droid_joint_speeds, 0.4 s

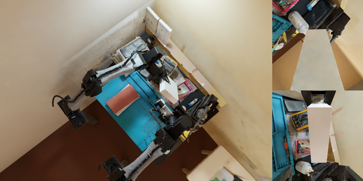R joints 3 95 88 -38 -31 -75, 444 -122 267, 59 54 -60, 78 -18 60, 79. L joints -11 132 126 -48 57 -89, 507 -13 218, 15 -89 -44, 79 -16 60, 28. Camera 205 -138 1392, 13 16 -98, 78 -62 0

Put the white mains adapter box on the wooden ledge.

[0.00, 0.00, 0.00, 0.00, 0.00, 0.00, 0.16, 0.00, 0.01, 0.01, -0.01, 0.00, 0.01, 0.83]
